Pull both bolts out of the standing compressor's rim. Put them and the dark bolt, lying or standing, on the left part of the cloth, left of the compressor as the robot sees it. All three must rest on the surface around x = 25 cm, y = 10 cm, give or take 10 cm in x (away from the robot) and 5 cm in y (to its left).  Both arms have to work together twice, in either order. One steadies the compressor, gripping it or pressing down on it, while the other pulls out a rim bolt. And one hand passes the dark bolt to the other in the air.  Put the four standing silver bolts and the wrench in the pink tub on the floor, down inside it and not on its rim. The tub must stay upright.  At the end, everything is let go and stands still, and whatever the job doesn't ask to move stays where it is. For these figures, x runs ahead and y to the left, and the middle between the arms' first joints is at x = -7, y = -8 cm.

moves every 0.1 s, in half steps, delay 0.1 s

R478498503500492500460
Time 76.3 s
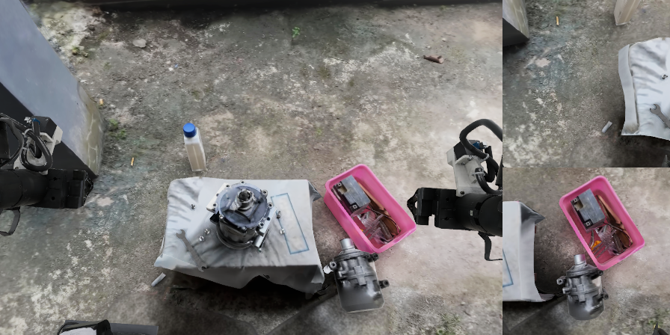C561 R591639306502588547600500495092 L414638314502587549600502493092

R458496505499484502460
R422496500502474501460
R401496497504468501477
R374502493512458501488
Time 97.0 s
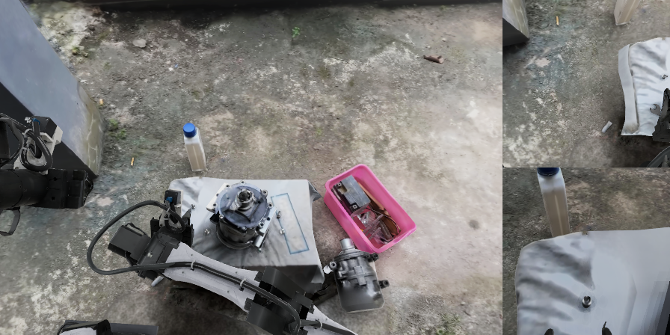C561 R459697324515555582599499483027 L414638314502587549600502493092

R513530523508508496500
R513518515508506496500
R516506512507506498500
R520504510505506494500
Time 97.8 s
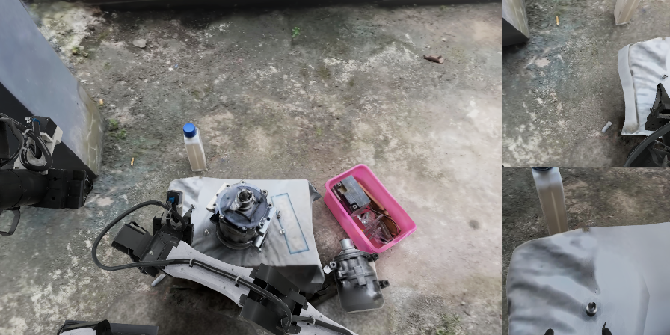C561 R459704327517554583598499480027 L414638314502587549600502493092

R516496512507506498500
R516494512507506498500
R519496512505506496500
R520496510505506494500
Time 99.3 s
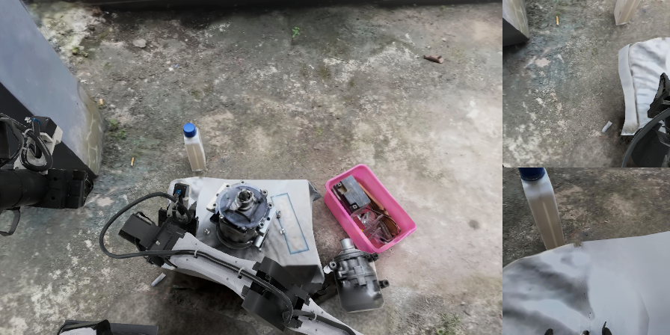C561 R462705333519553583597502477027 L414638314502587549600502493092

R527532521501504488500
R521526512500502490500
R515522504500502490500
R505518496501500493500
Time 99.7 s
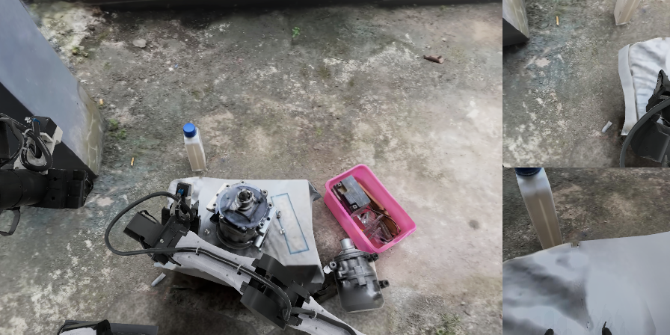C561 R463708335519552583597501477027 L414638314502587549600502493092

R498516493502500494500
R498510496
hold
R500494500
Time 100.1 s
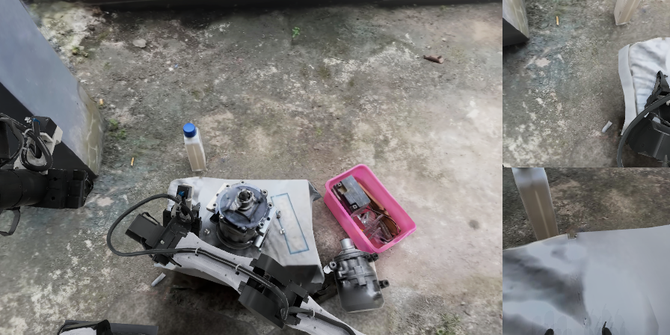C561 R463712335520553583597499477027 L414638314502587549600502493092

R499488502
R500488500
R500490500
R501492498
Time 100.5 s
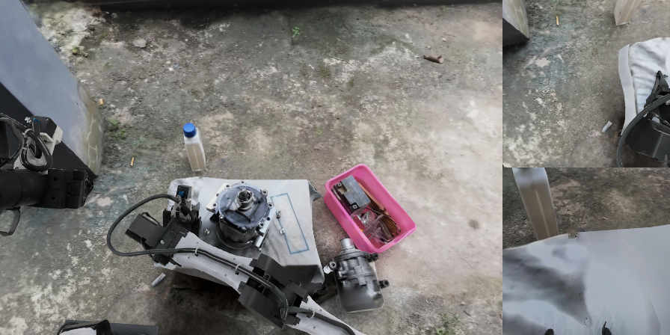C561 R463711335520553583597499477027 L414638314502587549600502493092

R501492498
R500492500
R501492498
R500492500
R501494498
R501492498
R501494498
R501494498
R503492500504500498473
R501494498504500498473
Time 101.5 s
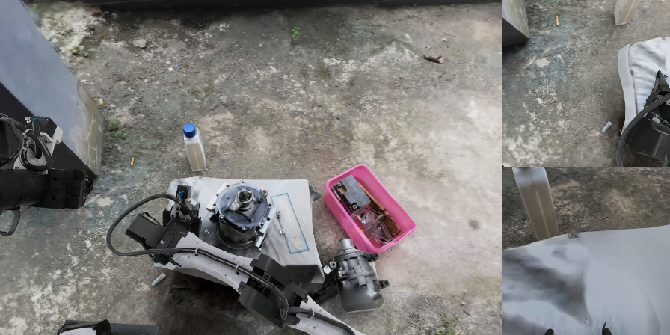C561 R463711335520553583597499477027 L414638314502587549600502493092

R504494498502500497491
R505494496
R505494496
R505494496
R505494496
R505494496
R507494498
R505494496
R507494498
R505494496
R505494496
R505494496
R505494496
R505494496
R507494498
R505494496
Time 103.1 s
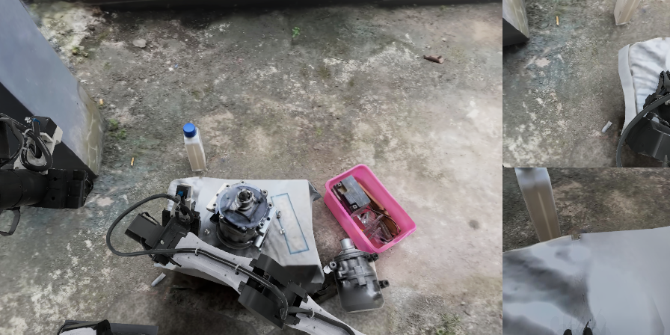C561 R462711335519552583597499478005 L414638314502587549600502493092

R505494496
R504494498
R504494498
R490436487504500508496
R476376476509498517496
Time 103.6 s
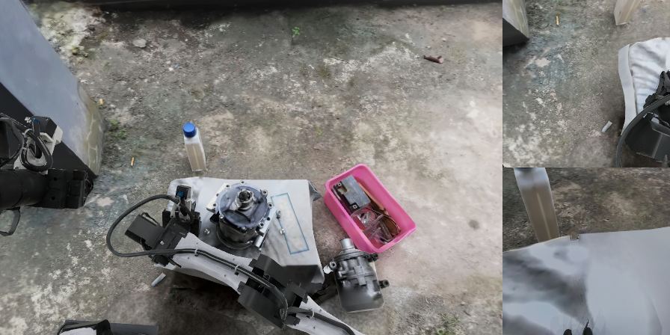C561 R463711335520551583597498478005 L414638314502587549600502493092

R479342471507498523496
R484312475508500532496
R520292500506506538496
R553292523505510539496
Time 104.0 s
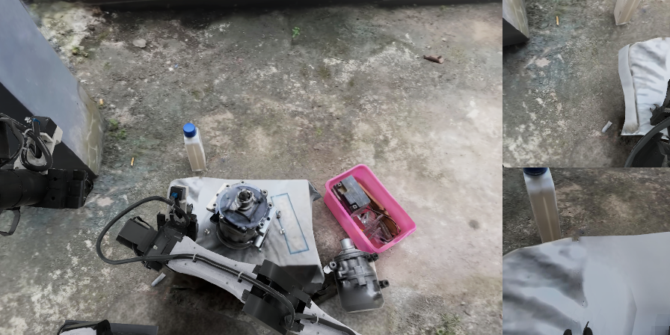C561 R462699329518553583598498480005 L414638314502587549600502493092

R579304526501508538496
R602324528496508535496
R614348523493506532496
R619362513492502529496
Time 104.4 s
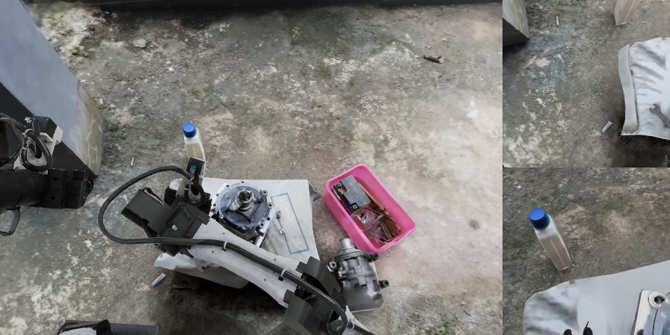C561 R473671332512556582596514476005 L414638314502587549600502493092

R632390509490500525496
R645410509489500524496
R657448510484504518496
R659476510482504514496
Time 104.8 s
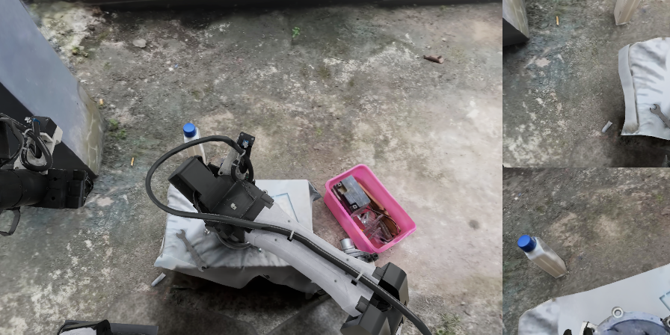C561 R496655335507562578593524472005 L414638314502587549600502493092

R655510506479506511496
R650532502478508508496
R642548499478510506496
R639556497479510507496
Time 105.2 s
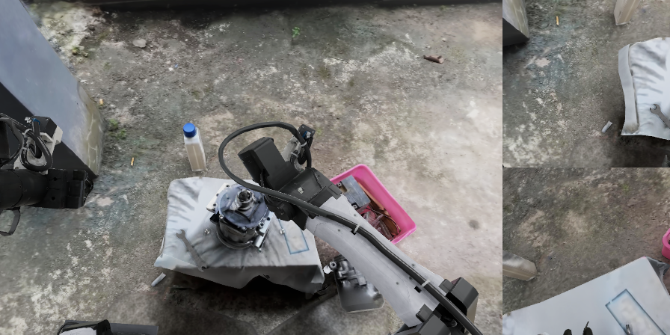C561 R523659337511571569589523461005 L414638314502587549600502493092

R635566493482512507496
R633570492484514505496
R627576490485516503496
R624580490486516502496
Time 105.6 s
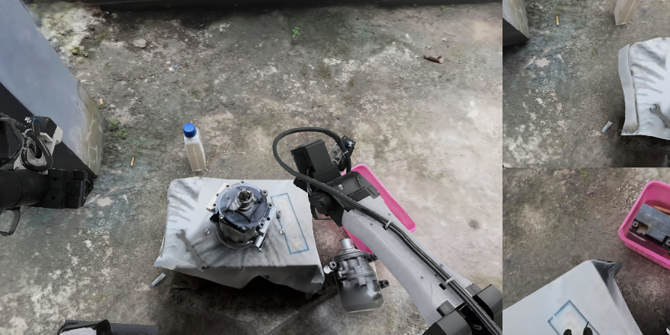C561 R547674337518579559584519449005 L414638314502587549600502493092

R623600489483518502496
R621616488479518501496
R616622494479518504496
R612632496478518506496
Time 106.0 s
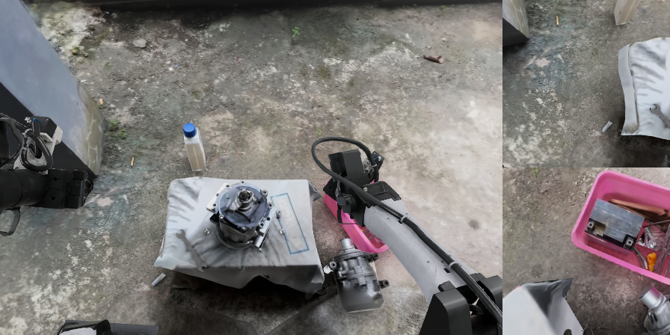C561 R566688337524583550578515439005 L414638314502587549600502493092

R606632504480516510496
R601628513483516512496
R596626524486514515496
R591626530491512515496
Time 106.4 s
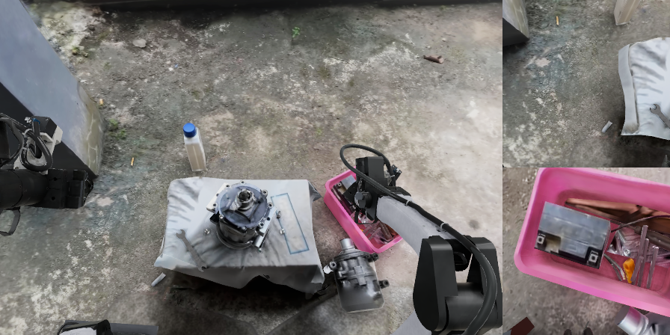C561 R587713339526589538568511427005 L414638314502587549600502493092

R583624534495510516496
R578620540501510516496
R562614531500506513496
R547608521500504513496
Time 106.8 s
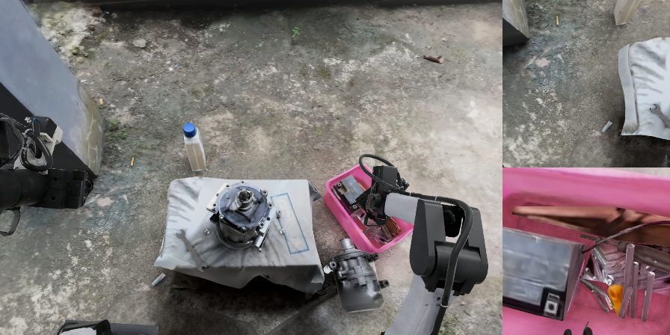C561 R602736342523592531561511421005 L414638314502587549600502493092

R528584516501502508496
R517564518504500505496
R510544520505500504496
R509536517506500502496
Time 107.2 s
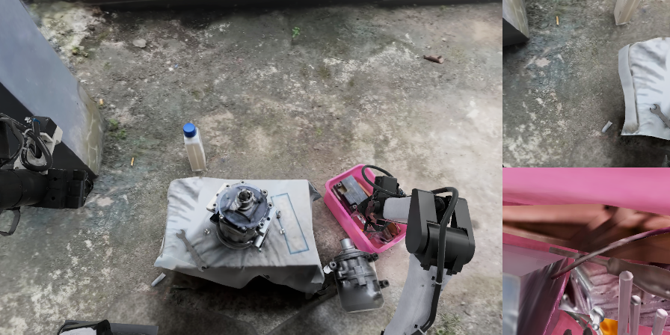C561 R605752342520594529559512420005 L414638314502587549600502493092

R511520516
R510508513
R505504506502500501496
R498506499500500503496
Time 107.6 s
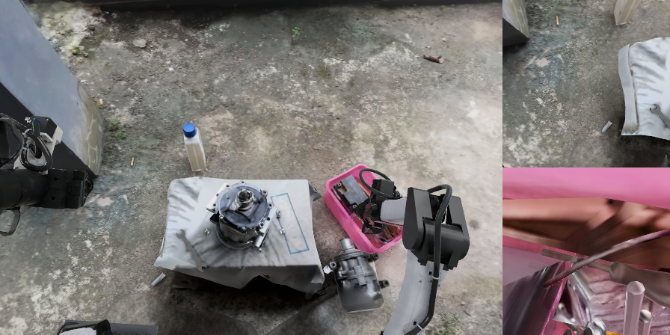C561 R605756342520594529559512421005 L414638314502587549600502493092

R498506499500500503514
R498506499500500503514
R498506499500500503511
R498506499
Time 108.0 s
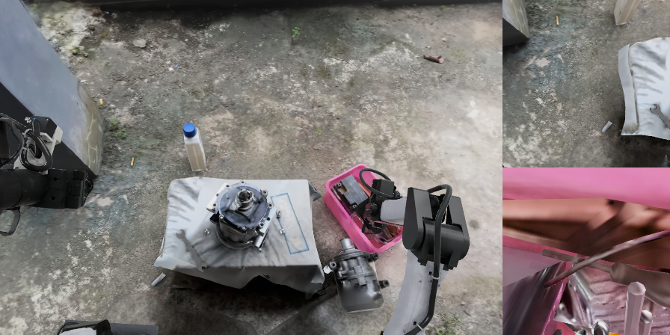C561 R605756342520594529560513421018 L414638314502587549600502493092

R500508497
R501506498
R501504498
hold
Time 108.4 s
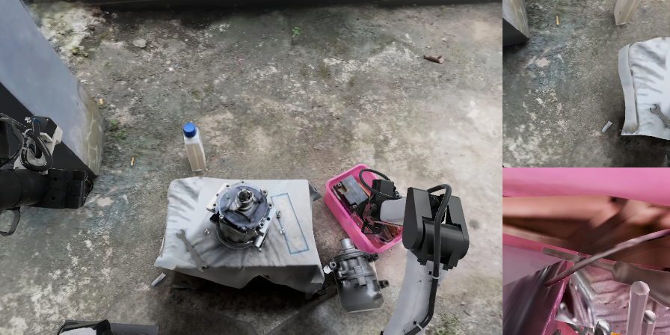C561 R605757342519594530560513421018 L414638314502587549600502493092

hold
hold
hold
hold
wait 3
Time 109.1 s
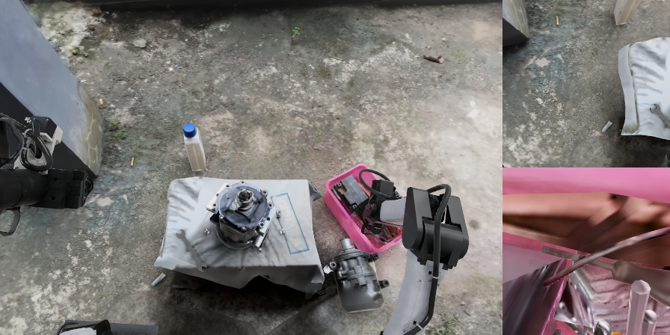C561 R605757342518594529560513421018 L414638314502587549600502493092

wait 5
R505462514504500498500
R509424525510500497500
R510382520511498499500
R513344523517494498500
R499330494520474500500
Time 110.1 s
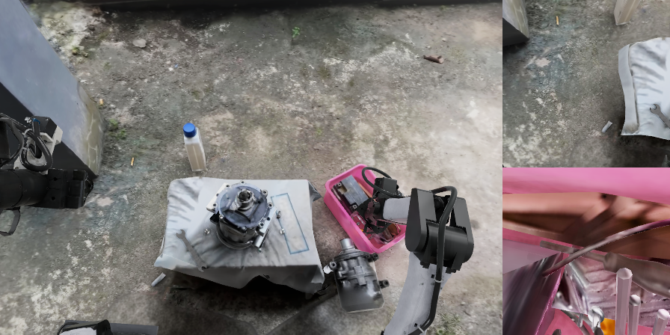C561 R605751341518594528559512420018 L414638314502587549600502493092

R481344460520454503500
R459376433520436503500
R444398429523426503500
R428418436530420500500
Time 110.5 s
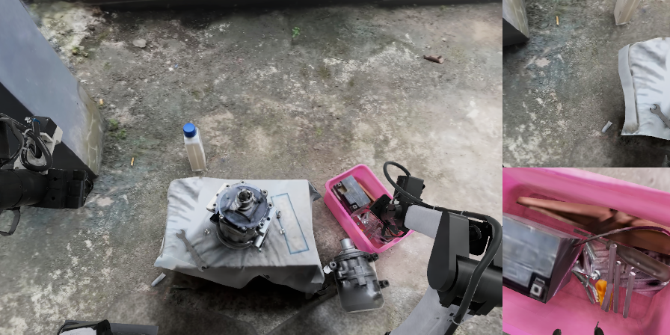C561 R604728334510591539573520434018 L414638314502587549600502493092

R419426445534418499500
R398432459540418498500
R382434469544418499500
R372438476547420501510
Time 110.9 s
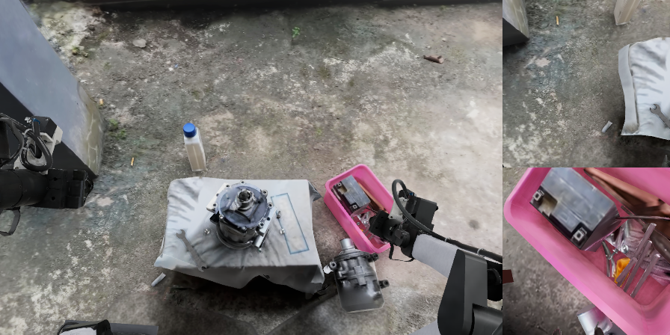C561 R595720326495585553589527464018 L414638314502587549600502493092

R363440477546422503510
R361442473542422505505
R362442469540422503500
R366444467539422502500
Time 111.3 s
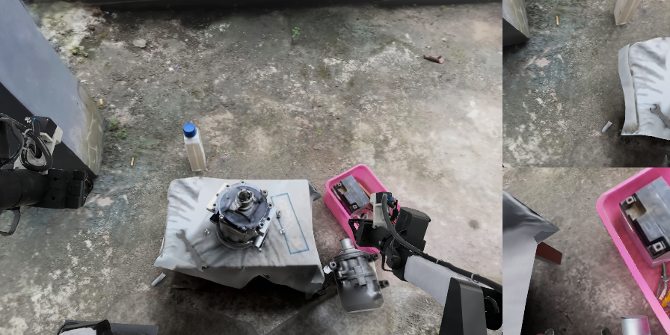C561 R575711322470570565594531511027 L414638314502587549600502493092

R371446464539422502500
R376454467537422501500
R381462471537422498500
R384466471540422498500
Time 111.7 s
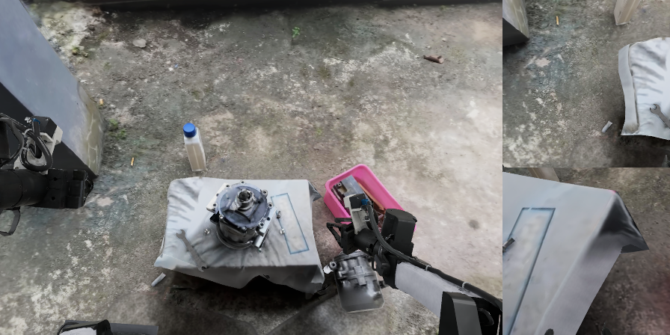C561 R557705319445559560583526550027 L414638314502587549600502493092

R388466474542422497500
R398468479541430499500
R407464483543436500500
R421470487536448503500
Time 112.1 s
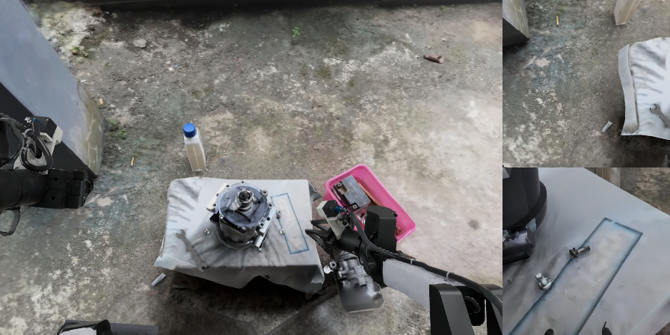C561 R541703315427551546560514579027 L414638314502587549600502493092

R435478490530458503500
R446492494520470503500
R452504496515478504500
R467500497509486505500
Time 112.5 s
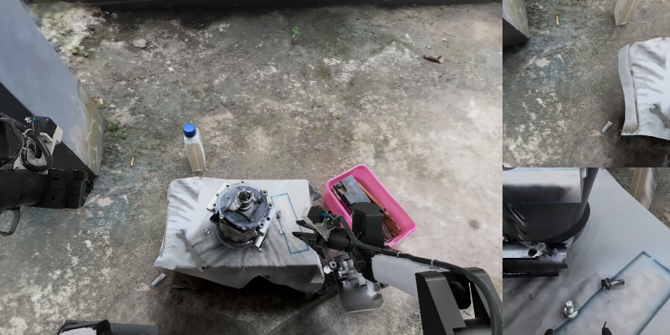C561 R533703314419545538544503590027 L414638314502587549600502493092

R478494496505490504500
R488490493502494504500
R492492491
R492492494
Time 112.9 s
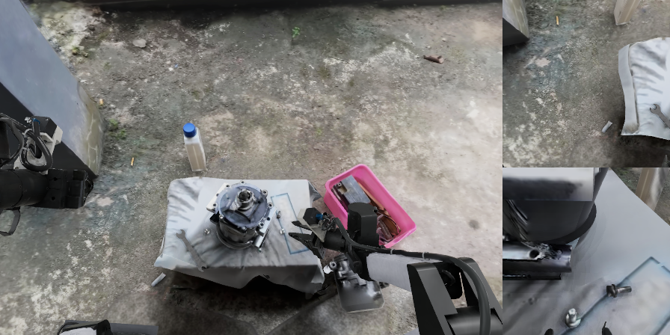C561 R531705314418545537542502591027 L414638314502587549600502493092

R492494491
R490494490
R489492491
R490492490
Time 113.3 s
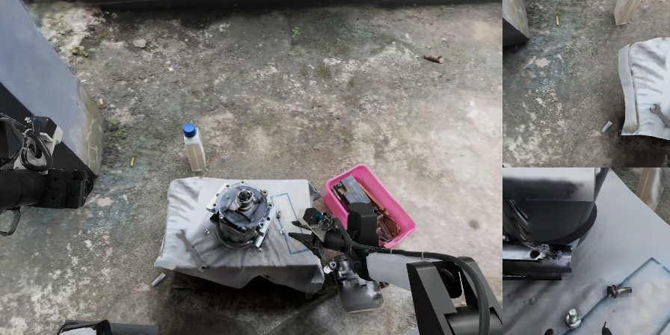C561 R531705314418544536541502591027 L414638314502587549600502493092

R490492490
R490492490
R490492490
R490492490
R493492492
R495494494
R495496496
